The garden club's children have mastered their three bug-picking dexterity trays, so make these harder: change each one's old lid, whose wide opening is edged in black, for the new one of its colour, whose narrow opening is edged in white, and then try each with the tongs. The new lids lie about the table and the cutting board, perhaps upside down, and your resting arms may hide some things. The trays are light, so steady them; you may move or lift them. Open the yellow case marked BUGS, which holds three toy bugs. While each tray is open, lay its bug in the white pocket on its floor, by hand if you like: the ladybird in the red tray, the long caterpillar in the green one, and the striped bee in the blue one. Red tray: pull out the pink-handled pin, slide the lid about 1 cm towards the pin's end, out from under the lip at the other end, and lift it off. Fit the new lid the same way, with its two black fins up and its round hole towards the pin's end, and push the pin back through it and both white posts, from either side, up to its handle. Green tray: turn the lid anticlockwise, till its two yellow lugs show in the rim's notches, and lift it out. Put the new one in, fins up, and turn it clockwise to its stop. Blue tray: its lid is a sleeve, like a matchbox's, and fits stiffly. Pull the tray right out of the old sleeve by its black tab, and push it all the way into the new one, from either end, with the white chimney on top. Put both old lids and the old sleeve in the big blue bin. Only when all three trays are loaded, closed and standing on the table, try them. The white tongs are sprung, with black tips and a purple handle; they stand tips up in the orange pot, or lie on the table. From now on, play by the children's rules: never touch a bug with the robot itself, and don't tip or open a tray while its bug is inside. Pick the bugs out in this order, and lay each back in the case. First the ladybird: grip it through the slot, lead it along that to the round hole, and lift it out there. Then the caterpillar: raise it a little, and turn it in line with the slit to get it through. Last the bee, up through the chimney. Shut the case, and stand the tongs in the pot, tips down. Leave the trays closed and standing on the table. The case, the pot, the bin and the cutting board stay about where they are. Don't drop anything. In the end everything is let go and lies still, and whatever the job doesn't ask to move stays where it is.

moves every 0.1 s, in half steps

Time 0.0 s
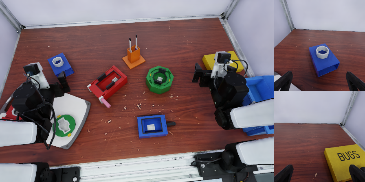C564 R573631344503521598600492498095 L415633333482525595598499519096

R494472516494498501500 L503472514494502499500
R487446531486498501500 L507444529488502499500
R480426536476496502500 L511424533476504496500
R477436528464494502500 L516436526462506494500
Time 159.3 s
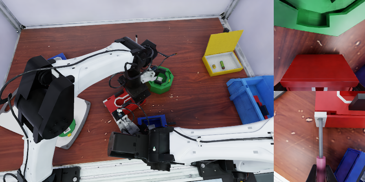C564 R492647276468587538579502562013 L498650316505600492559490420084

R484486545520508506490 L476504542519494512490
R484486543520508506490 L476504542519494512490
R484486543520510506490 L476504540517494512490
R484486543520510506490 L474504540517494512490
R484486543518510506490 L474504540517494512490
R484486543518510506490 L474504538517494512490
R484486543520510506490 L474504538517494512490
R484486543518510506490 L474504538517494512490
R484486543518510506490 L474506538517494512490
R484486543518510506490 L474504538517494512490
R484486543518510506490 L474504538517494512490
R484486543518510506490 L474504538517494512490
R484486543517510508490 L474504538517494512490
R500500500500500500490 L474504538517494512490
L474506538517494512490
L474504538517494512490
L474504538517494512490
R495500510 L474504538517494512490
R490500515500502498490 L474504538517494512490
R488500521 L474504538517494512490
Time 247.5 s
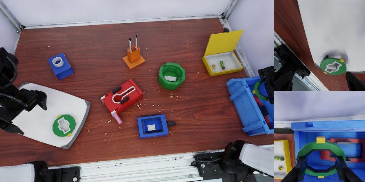C564 R619628314534592520513517402068 L415632283510597477536518591094

L574500461511454429500
L573502489514460439500
L567504509515464449500
L563516534516472459500
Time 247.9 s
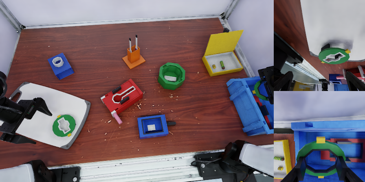C564 R619628314534592520513517402068 L422635279538591484521508597094

L559528550515476467500
L546520545512482477500
L533508533510488483500
L520494522507490489500
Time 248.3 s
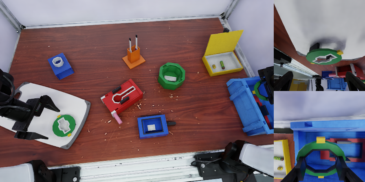C564 R619628314534592520513516402068 L427639284546588491515502599094

L517492512505492490500
L517490508501494490500
L516490506501496490500
L514492501501496492500
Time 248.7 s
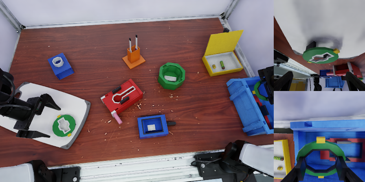C564 R619628314533592520513516402068 L428638285548587494513500599094

L510494501501498494500
L506496499
L504496496
L502498496
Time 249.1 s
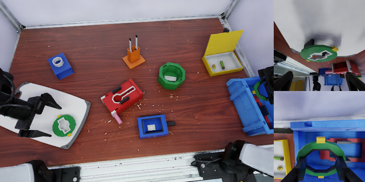C564 R619628314533592520513516402068 L429638286550586495512499599094

L500498496
L500498496
hold
hold
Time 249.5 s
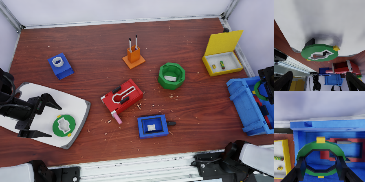C564 R619628314533592520513516402068 L429638285550586494512500599094

hold
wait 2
R494518499492500503490 L502512500
R490536499485498507490 L506526503
R490552497477498510490 L508534503
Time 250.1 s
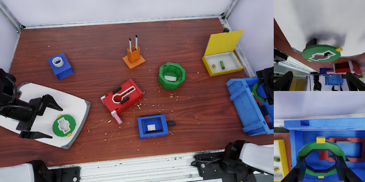C564 R619632314531594515512512401068 L430639284551586492512501599094

R492554495477498510490 L505534507
R494536497483500506490 L501524512506498503500
R496528500487500505490 L501524512
R496524502489500505490 L501524512
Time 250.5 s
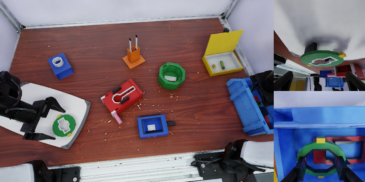C564 R618639313526596505512502401068 L431642284550586493513501599094

R498518502492498503490 L501520510
R498508504 L501522510
R499496506 L503524510
R499494506 L505526509
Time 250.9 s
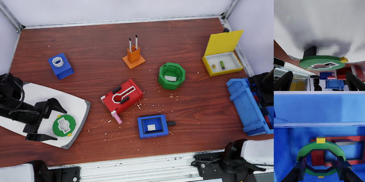C564 R618641312525597502512499401068 L432644284549587494513500599094

R499494506 L505526511
R499494506 L503524510
R499494506 L503524510
R498496504 L503524508
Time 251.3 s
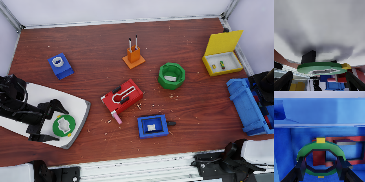C564 R618641313525597503512500401068 L432647284549587494513500599094

L503522508
L501518508
L501512510
L501510508
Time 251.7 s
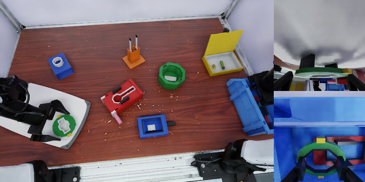C564 R618641313525597503513500401068 L432648284549587494512500599094

L501510506
L501510506
L501508506
L500504504
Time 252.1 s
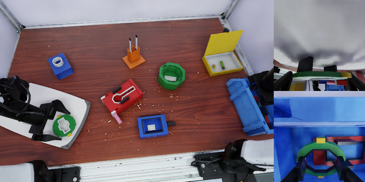C564 R618641313525597503513500401068 L433649285550587494512499599094

hold
hold
R502500498500500500514 L500500500500500500480
R502500498500500500507 L500500500500500500480
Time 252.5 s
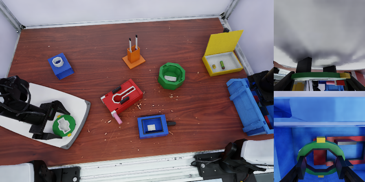C564 R618641313525597503513500401074 L433649285550587495512499599084

L500500500498500500489
L500500498498500500493
L500500498500500500493
L500500500500500500493
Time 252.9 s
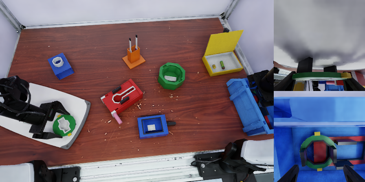C564 R618641313525597503513500401075 L433649285550587495512499599082

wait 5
R500470500511502493500 L500480498
R504440498523502488500 L500460498
R502414500534502483500 L500440498
R498408500536500481500 L498426502
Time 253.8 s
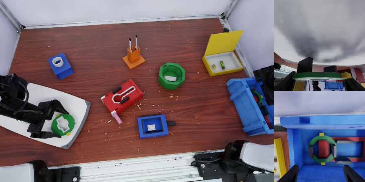C564 R618630314532593517514513402075 L433645286550587495512499599082

R494432497525498486500 L500442498
R496454498517498492500 L501464492
R495480514504486496500 L503482490
R493490531500472496500 L501486494
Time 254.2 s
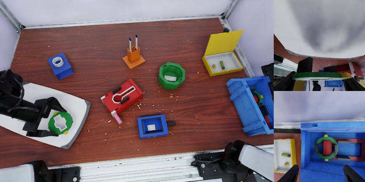C564 R618622314536589526517521404075 L433641285550586494512500599082

R487498569497446494483 L500486498
R480506601497424492483 L498486500
R472516624499406488480 L498488502
R467518631504398484488 L498490504
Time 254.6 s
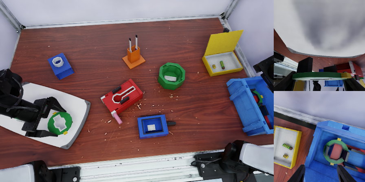C564 R615625325530590532548515414051 L433640285550586494512500599082

R463520635508394481484 L500496502
R460518639512392477489
R454522636516390475483
R451524634519390474488
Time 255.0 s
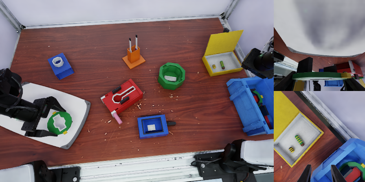C564 R610632341518588543585508448030 L433639285550587494512500599082

R448528623521398474491
R448528616523404474500
R454528596524420478500
R460530580524434482500
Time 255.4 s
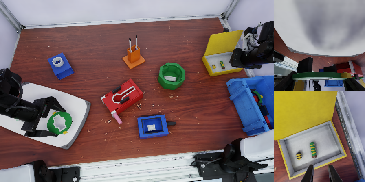C564 R604638354508585553599498488024 L433639285550587494512500599082

R470518557519456490500
R474512536515472495500
R480508520510482501500
R483508512506488505500
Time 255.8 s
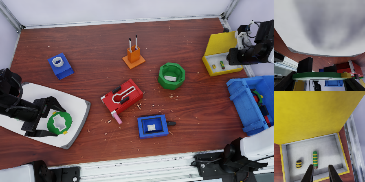C564 R603639359505581558600493500024 L433639285550587494512500599082

R481510508503490506500
R481512506503492506500
R485512505501494506500
R490510503502496504500
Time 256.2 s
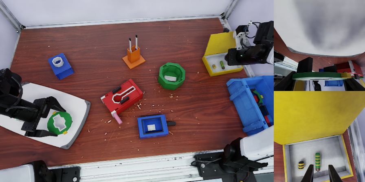C564 R601640359502581559600495503024 L433639285550587494512500599082

R494504503
hold
hold
hold
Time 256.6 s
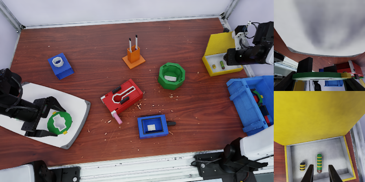C564 R601640360501580560600496504024 L433639285550587494512500599082

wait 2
R500522498494502501500
R500538498490502503500
R500542498488502503500
R502538498488500503500
R502526502492502501500
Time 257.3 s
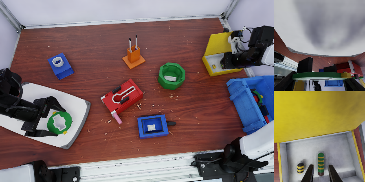C564 R600648359499584555600498505024 L433639285550587495512499599082

R504520504494502501500
R503514506
R505508509498502500500
R505506511498502500500
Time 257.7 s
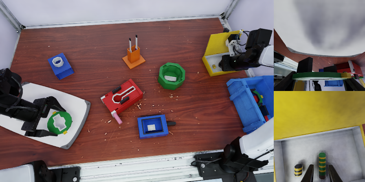C564 R600652358498586551600499505024 L433639285550587495512499599082

R505506511498502500500
R507508513498502500500
R507502515
R505502511
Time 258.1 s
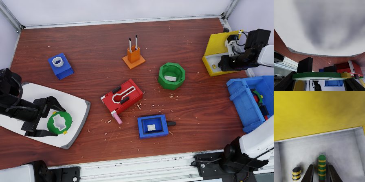C564 R600653359498586551600500505024 L433639285550587495512499599082

R505502507
R504502504
R504502504
R504502504
R504502502
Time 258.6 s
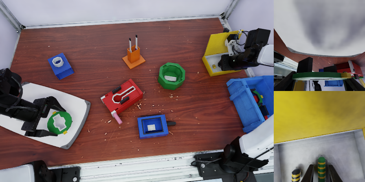C564 R600653360498586551600500505024 L433639285550587495512499599082

R504502498
R502502496
R502502496
R502502496
R502502496
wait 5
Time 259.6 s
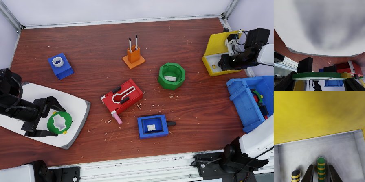C564 R600653360498586551600500504024 L433639285550587495512499599082

R500502498498500500484
R500502498498500500484
R502502498498500500493
hold
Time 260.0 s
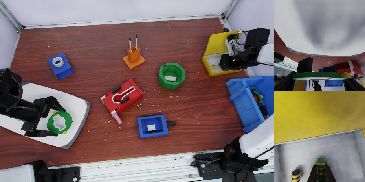C564 R600653360498586550600500504011 L433639285550587495512499599082

hold
hold
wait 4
R500476500
R500450498
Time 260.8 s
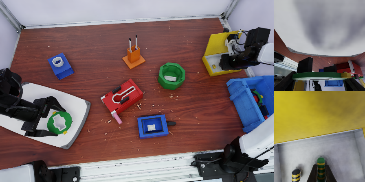C564 R600653359498587549600500504011 L433639285550587495512499599082

R496430502500496500500
R491410507504494498500
R474398516509484495500
R458396514511476493500
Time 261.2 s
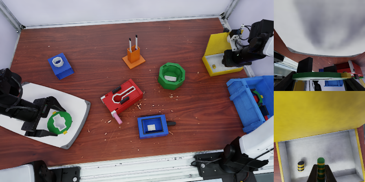C564 R599646359497589545600500506011 L433639285550587495512499599082

R423404510507458491500
R395412504503444490500
R374422494499430488500
R363428484499422486500
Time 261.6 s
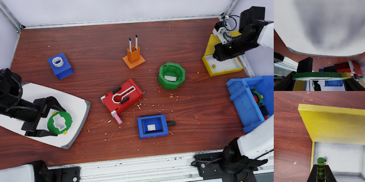C564 R583638360490591540594496534011 L433639285550587495512499599082

R358438470499416486500
R357446462501412488500
R360454454503410488500
R360460450503408490500
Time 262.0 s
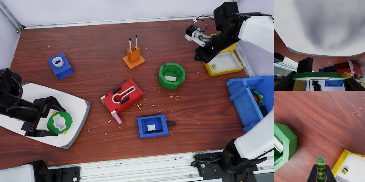C564 R561636353482594528570492571011 L433639285550587495512499599082

R367472445505410494500
R375480443504412496500
R397496448504424498500
R414508453504436500500
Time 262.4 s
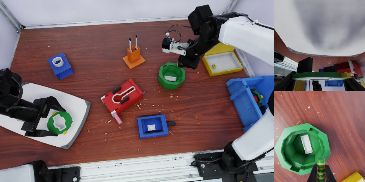C564 R543636345478596518534490593011 L433639285550587495512499599082

R439526464504454504500
R457542468501466506500
R472532481501478506500
R476512496503486508500
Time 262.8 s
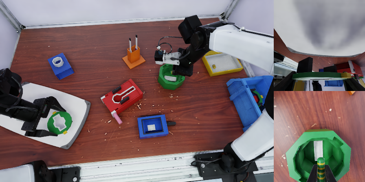C564 R539642340478597513519491598011 L433639285550587495512499599082

R478494504505492511500
R482490502505494511500
R482490500505494511500
R482490500503494510500
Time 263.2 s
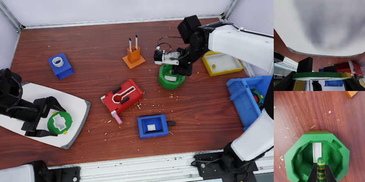C564 R539642340477596514518490598011 L433639285550587495512499599082

R484492498503496510500
R488492497501498506500
R492494495
R496492498
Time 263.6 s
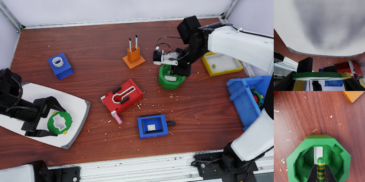C564 R537642340474596513516491598011 L433639285550587495512499599082

R500492500
R502490500
R502492502
R502494502
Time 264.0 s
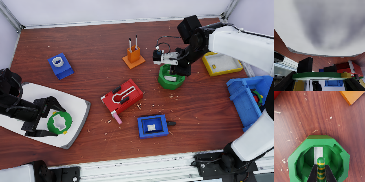C564 R536641340473595514516490598011 L433639285550587495512499599082

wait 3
R506516503494502497500
R508530503490504497500
R508532503490504497500
R504542502488504497500
R504542502488504497500
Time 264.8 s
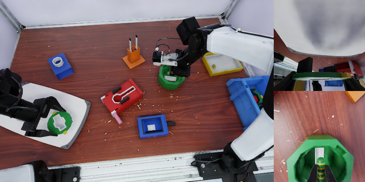C564 R537644340474596512516493598011 L433639285550587495512499599082

R504542502488504497500
R502538504488502497500
R501530506492502497500
R501526508492502497500
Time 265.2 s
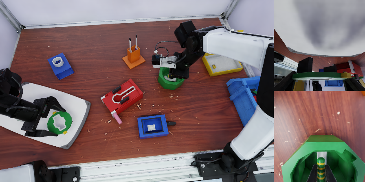C564 R537648339475597508516496599011 L433639285550587495512499599082

R501526508494502497500
R501528508492502497500
R501530506492502497500
R501524508494502499500
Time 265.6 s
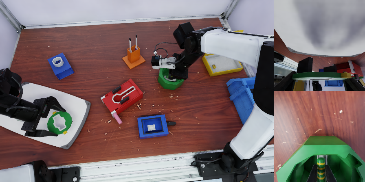C564 R537650339476597506516498599011 L433639285550587495512499599082

R501516508
R501512510
R501512508
R501512508
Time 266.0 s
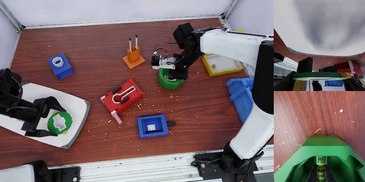C564 R537651339476597505517499599011 L433639285550587495512499599082

R499512506
R500508504
hold
hold
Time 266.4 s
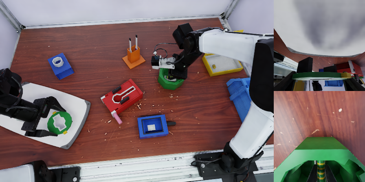C564 R537652340476597505517499599011 L433639285550587495512499599082

hold
R500500500500502500508
R500500500500500498508
R500500500500500498506
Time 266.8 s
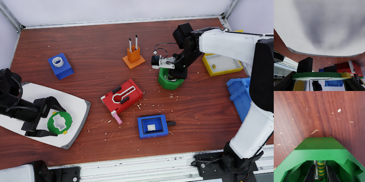C564 R537652340476597505517499598018 L433639285550587495512499599082

hold
hold
hold
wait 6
R502490498502500500500 L503488508506508499490
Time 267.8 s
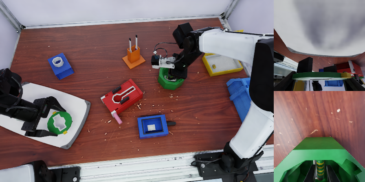C564 R537652341476597505518499598018 L433639285550587495512499599082

R500478498506500503500 L506474517512514497490
R500464500510500503500 L517466534527532493490
R500450500514500505500 L527458549539546488490
R500426500519500508500 L540462558552560485490
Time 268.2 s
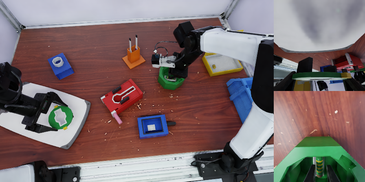C564 R537649341475597508518496598018 L435635290551586499526486595082

R502410498525500509500 L548466565558568482490
R495422493523498512500 L553472570564574480490
R489440493519496514500 L555474576570576481490
R463454492523488530521 L559472576576576479490
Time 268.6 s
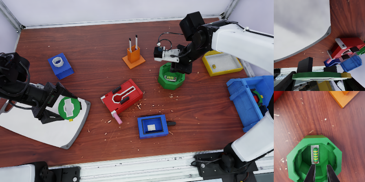C564 R536638342471594518518487597023 L443632298559581502554458573082

R435454492532482547520 L561472576578574480490
R413436485544470565529 L565470573580574480490
R395412488559462578519 L567470573582574480490
R390392477568452583527 L570466569585574478490
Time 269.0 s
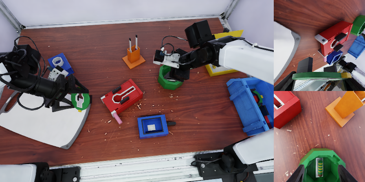C564 R528635337447580527514476596060 L452629305568573505568435532082

R389384463574446584518 L570466567587572476490
R399376442577442580528 L572464561589572477490
R407372423579438578520 L575462558591570475490
R422378412576440568513 L577460554593570473490
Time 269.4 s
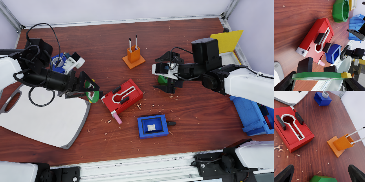C564 R516626327418549529504454589093 L463626311577564505564425482082

R433386409573444559500 L579458550593568473490
R441402424560456548500 L580458544593568471490
R446420438548466539500 L580456540595566469490
R464436460535478528500 L581456534596566467490
